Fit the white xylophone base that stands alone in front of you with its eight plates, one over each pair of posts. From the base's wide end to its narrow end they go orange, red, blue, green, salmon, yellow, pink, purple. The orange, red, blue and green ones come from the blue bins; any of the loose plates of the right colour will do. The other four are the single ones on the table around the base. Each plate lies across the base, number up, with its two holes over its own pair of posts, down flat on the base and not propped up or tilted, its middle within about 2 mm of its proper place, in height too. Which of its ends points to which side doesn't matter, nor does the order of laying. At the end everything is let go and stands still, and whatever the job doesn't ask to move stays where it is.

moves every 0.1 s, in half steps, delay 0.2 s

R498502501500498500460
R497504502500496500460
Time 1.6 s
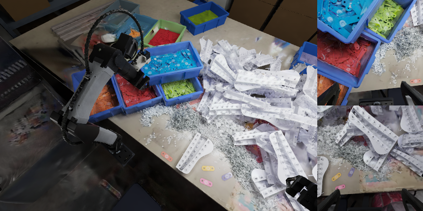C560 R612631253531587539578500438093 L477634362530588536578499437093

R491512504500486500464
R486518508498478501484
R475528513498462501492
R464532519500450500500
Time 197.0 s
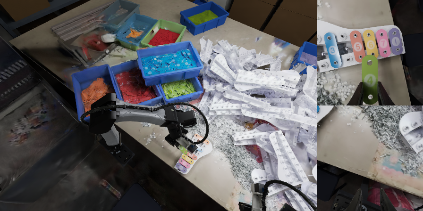C560 R582671240510592539597500474029 L532686298533588465431497428023

L564538502499474496500
L543540501502482496500
L530528503504488495500
L518524504504492495500
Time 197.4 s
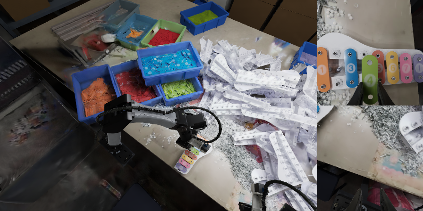C560 R582671240510592539597500474029 L543690297538587467440496420023

L509522506504494499500
L504522505504494502500
L504520505504496502500
L501518504504496502500
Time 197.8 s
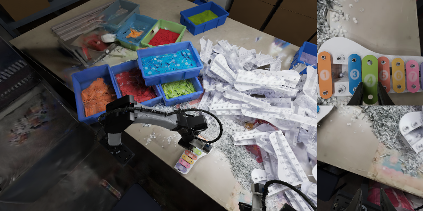C560 R582671240510592539597500474029 L545691297541586468441498419023

L501516504
L501516504
L501516504
L501516504
L501516504
L501516504
L500514503
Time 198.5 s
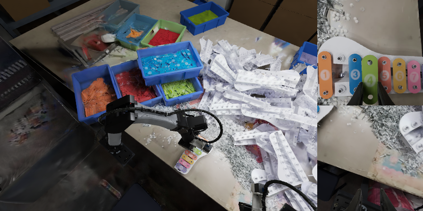C560 R582671240510592539597500474029 L545691298541586469442498419023

L501508502
hold
hold
hold
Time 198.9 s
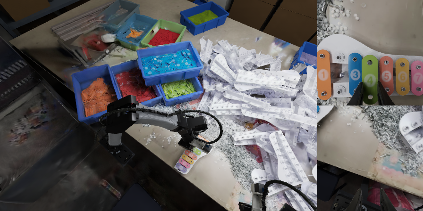C560 R582671240510592539597500474029 L545693298540586470442499418023

L500506497
L499510496500498503500
L499514496
L499514496499496506500
L499510498
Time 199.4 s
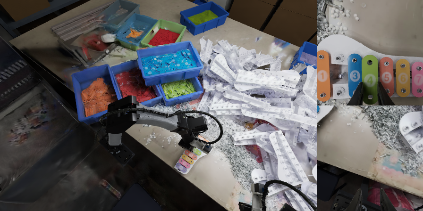C560 R582671240510592539597500474029 L545694297540587470443498418023

L500504500
hold
hold
hold
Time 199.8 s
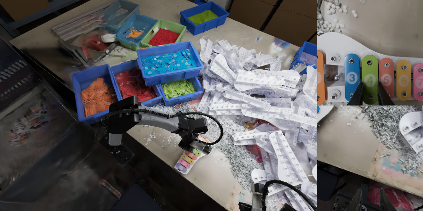C560 R582671240510592539597500474029 L545695297539587470444497418023

L501498502
L500500500
L500502500
L500504500
L500506500
L500508500501502502500
L497510500
L497510500500502503500
L499506498
L499506498
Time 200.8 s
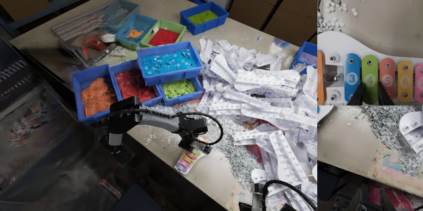C560 R582671240510592539597500474029 L545696297538588471444497417023

L497506500
L497506500
L497506500
L499506498
L499506498
L499504498
L497506500
L497506500
L497506500
L497504500
L499504498
L499504498
L497504500
L497504500
L499504498
L499504498
L497504500
L497504500
L497504500
L497504500
L497504500
L497504500
L499504498
L499502498
L499500498
L499500498500500500514
L499500498500500500506
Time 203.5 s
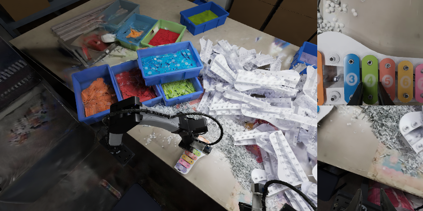C560 R582671240510592539597500474029 L545696297538588470443497418023

hold
L498500504
L498500504
L497500502
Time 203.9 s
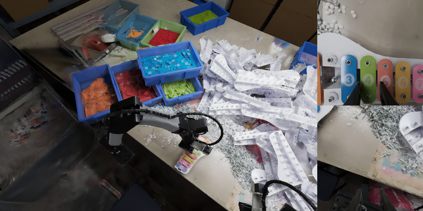C560 R582671240510592539597500474029 L545696297538587469443496418030

L497500502
L497500502
L497500502
L497500502
L497500502
L497500502
L497500502
L497500502
L497500502
L497500502
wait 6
L498496501
L498494501
L500482500
L503472500
L501448502
L502424503499498498500
L492414516497482492509
L484406532495468484509
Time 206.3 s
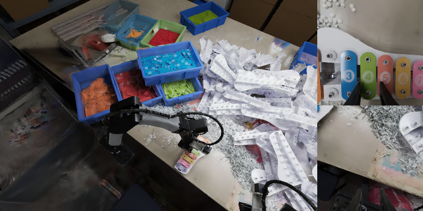C560 R582671240510592539597500474029 L543696297534589471444495417029

L468414551495450479506
L456428568494438482500
L454436579495428479500
L458434584497422475500
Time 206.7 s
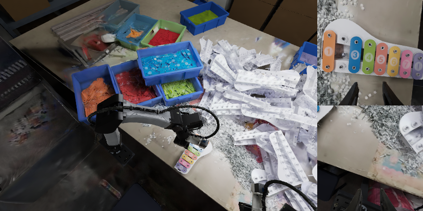C560 R582671240510592539597500474029 L536686302540589478457496410038

L457434589498418474500
L458434591500416473500
L458438594503416473500
L453444595503416473500
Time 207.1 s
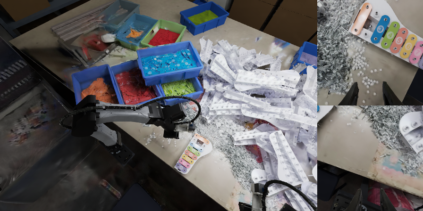C560 R582671240510592539597500474029 L523680315550587496494499400038

L450448597505416474500
L446450598507414475500
L442454600509416476500
L437456599511414477500
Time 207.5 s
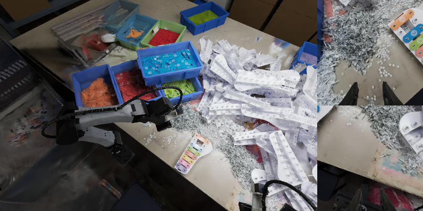C560 R582671240510592539597500474029 L512675328552583520535500406038

L432462600513414480500
L431464598514414482500
L429472600514414482500
L425478600517414482500
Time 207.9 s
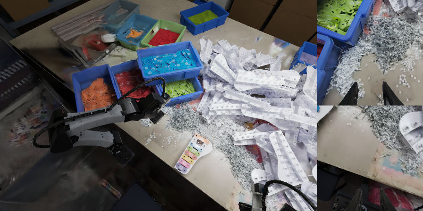C560 R582671240510592539597500474029 L500672342543578545571502429038

L424484599518416484500
L427486599522416483500
L434492599524420485500
L439500595525422487500
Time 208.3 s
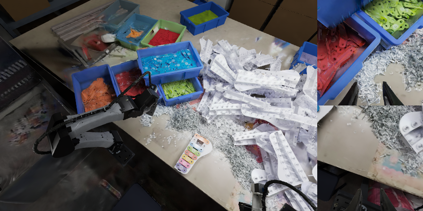C560 R582671240510592539597500474029 L486673355520575563594505465038

L447498587523432488500
L454496579523440488500
L469488565523452488500
L478486554522462489500
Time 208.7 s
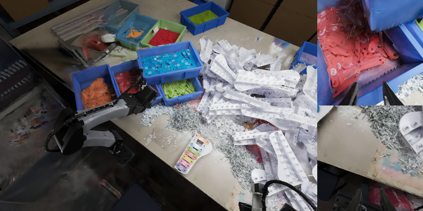C560 R582671240510592539597500474029 L473678368491570570600508505038

L493482540519474488500
L498478534517482490500
L503476528514488489500
L505478524513492490500
